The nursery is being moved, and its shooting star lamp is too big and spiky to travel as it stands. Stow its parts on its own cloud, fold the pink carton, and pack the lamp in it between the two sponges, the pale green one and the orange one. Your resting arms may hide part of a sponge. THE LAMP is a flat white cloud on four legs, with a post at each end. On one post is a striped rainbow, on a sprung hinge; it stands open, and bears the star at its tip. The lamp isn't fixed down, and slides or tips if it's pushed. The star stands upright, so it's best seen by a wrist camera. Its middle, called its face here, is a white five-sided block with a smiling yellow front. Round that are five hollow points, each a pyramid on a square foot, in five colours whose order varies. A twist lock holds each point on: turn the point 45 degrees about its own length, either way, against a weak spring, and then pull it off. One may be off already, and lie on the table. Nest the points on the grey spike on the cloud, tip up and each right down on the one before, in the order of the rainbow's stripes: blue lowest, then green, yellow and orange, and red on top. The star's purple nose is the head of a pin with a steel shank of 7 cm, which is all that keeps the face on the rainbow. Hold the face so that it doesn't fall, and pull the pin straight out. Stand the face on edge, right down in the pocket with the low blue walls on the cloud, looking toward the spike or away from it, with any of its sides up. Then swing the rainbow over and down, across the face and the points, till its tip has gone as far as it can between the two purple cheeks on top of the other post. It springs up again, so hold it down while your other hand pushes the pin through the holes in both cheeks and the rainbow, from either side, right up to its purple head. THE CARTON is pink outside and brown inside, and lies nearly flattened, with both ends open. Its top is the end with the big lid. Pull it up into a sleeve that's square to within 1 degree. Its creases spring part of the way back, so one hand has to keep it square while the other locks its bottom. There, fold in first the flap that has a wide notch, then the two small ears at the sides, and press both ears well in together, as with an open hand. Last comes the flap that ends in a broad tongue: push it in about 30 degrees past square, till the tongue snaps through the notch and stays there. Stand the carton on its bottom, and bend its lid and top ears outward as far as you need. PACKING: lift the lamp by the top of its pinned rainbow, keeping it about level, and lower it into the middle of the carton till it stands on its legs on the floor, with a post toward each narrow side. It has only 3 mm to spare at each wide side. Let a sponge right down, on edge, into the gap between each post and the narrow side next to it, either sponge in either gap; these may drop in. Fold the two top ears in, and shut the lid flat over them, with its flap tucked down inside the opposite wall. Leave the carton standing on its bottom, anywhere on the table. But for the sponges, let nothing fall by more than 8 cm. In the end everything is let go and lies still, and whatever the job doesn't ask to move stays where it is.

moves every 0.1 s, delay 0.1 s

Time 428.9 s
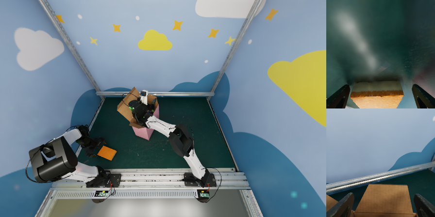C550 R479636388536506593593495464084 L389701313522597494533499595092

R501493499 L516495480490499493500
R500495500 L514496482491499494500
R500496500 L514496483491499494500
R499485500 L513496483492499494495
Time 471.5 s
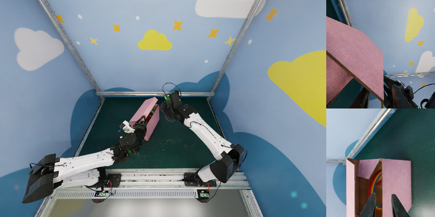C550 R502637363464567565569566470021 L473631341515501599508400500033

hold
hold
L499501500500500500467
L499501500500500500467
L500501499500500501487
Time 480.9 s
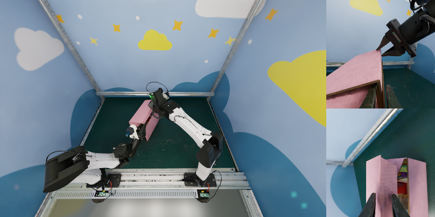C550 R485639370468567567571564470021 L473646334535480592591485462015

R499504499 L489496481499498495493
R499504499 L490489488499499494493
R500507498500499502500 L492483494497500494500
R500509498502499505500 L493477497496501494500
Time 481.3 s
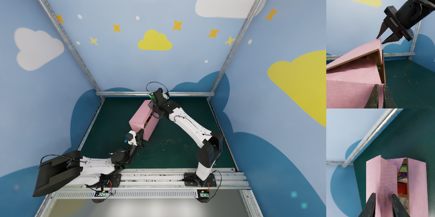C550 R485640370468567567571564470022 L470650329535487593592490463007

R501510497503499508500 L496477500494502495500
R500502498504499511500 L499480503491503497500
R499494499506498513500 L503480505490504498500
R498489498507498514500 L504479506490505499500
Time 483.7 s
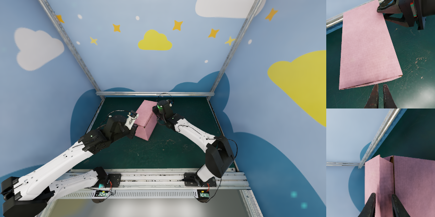C550 R487648370454549574552582477022 L463644332538563567584506447007

R499501499 L509466510508497488500
R499501498 L509466510508498488500
R499501498 L509466510508498488500
R499501498 L509465510508497488500
R499501498 L509465511509497488500
R499501498 L509465511509497488500
R499501498 L509465511509497488500
R499501499 L509465511509497488500
R499501499 L509465511509497488500
R499501499 L509465511509497488500
R499501498 L509465511509498488500
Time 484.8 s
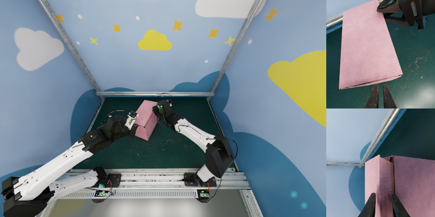C550 R487648370454549574552582477022 L463644332538563567584506447007

R499501498 L509466510508498489500
R499501499 L508471509507498490500
R499501498 L507477508506498491500
L506481507505498492500
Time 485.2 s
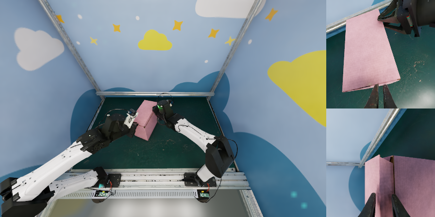C550 R487648370454549574552582477022 L464640333540560569585505447007

L506481507505498492500
R499501498 L506481507505498492500
L506481507505498492500
R499501499 L509482516505497492500
R499501498 L512484524505497493500
R499501499 L515489534504497495500
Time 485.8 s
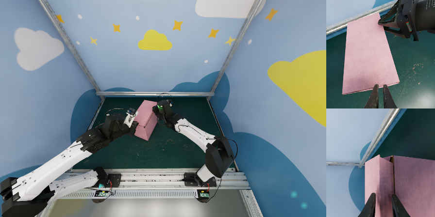C550 R487648370454549574552582477022 L465638336541558571586503449007

L517495539503496496500
L514501532503498496500
L511506522504499496500
L506510512504500496500
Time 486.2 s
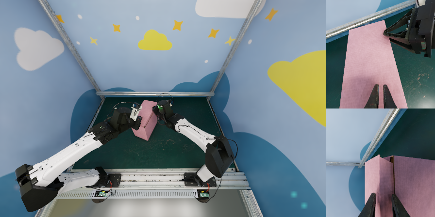C550 R487648370454549574552582477022 L469640346538556573588502452007

L504518507503500497500
L503524504
L502523503
R506498496 L502518504
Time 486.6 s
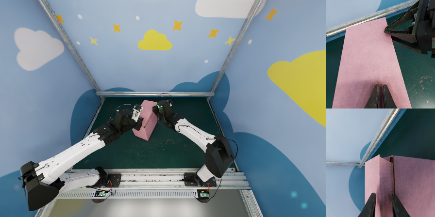C550 R487648370454550573552582477022 L470645348539554575588502452007

R513494493 L501522502
R522492489500499499538 L499528499
R529490484500500499538 L498533497497501502500
R538491481501501498520 L498529496496501503500
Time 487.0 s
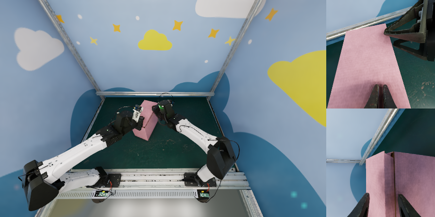C550 R489649366451552570553582476059 L471647349541550576588501452007

R541483483504502499500 L497524496496500503500
R542476482506502500500 L497521496495500503500
R542474482507502500500 L497521496495500503500
R542477482507502500500 L496513494495501503500
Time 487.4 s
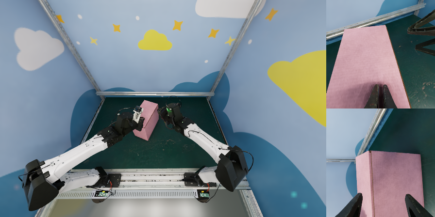C550 R502648359451554569552581474059 L471648349541550576588501452007

R542481481507501500500 L495505492495500503500
R529484488506501499500 L494491489495500504500
R517486495506501499500 L493477486495500503500
R507487501506501499500 L492466480497501502540
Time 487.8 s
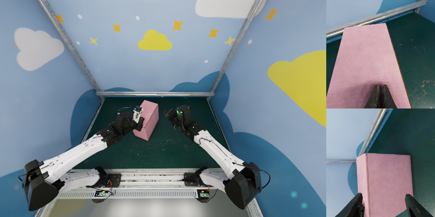C550 R510646354451553569552582474059 L469644347540553575588501452016

R506489503506501499500 L490461475499500500540
R506488503506502499500 L487469467499500501534
R507488504506502499500 L486479466498499502514
R507488504506503499500 L485488469497499502507
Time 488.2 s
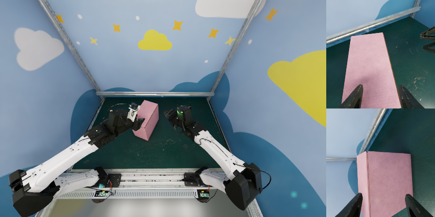C550 R510646354450553568552582475059 L468633339542551575587501451060

R507488504506503499500 L488495480497498502500
R507488504506503499500 L489496485498498502500
R507488504506503499500 L491495486498498502500
R507488504506503499500 L492492485
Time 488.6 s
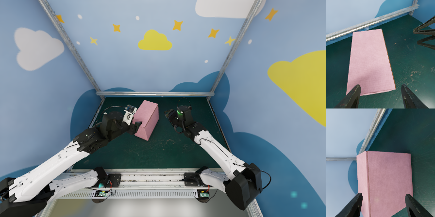C550 R510646354450553568552582475059 L465632334540554574587501451060

R507488504506503499500 L493490487
R507489504506503499500 L493491489
R505491504505502499500 L493494490
R503494504503502500500 L494495491
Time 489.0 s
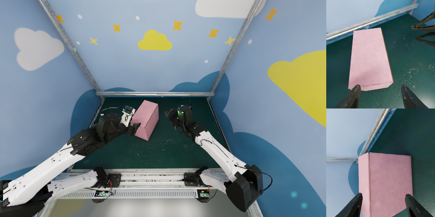C550 R511644354451551571553582477059 L464629330540555573587501451060

R502496504 L494494491
R501496503 L494493492
R501496503 L495494494
R500496503 L496495497
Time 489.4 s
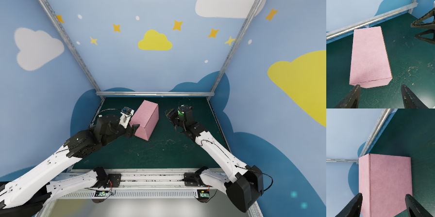C550 R511644354452551571553581477059 L463628328540555573587501451060

R500496503 L497497498
R500496503 L498497499
R500496503 L498497499
R500496503 L498497499
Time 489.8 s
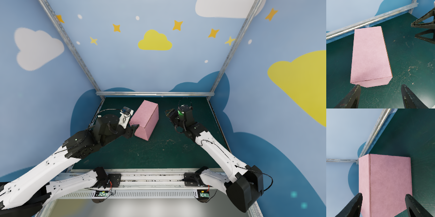C550 R511644354452551571553582477059 L462628328540555573587501452060

R500496503 L498497499
R500497502 L498497499
R500498502 L499497499
L499497499
L499498499
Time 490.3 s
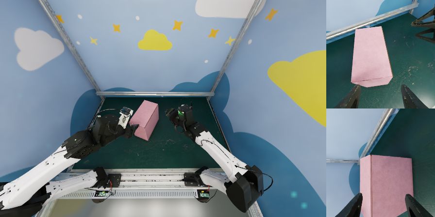C550 R511643355452550572553582478059 L462627328539555574588501452060

hold
hold
hold
hold
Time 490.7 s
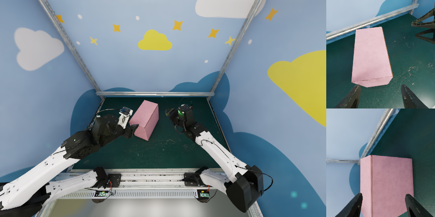C550 R511643355452550572553582478059 L462627328539555574588501452060

hold
hold
hold
hold
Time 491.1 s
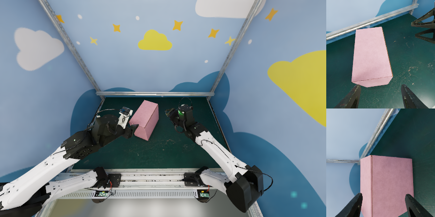C550 R511643355452550572552582478059 L462627328539554574588501452060

hold
hold
hold
hold
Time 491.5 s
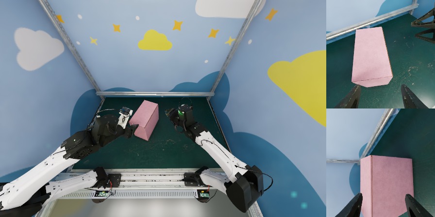C550 R511643355452550572552582478059 L462627328539554574588501452060

done
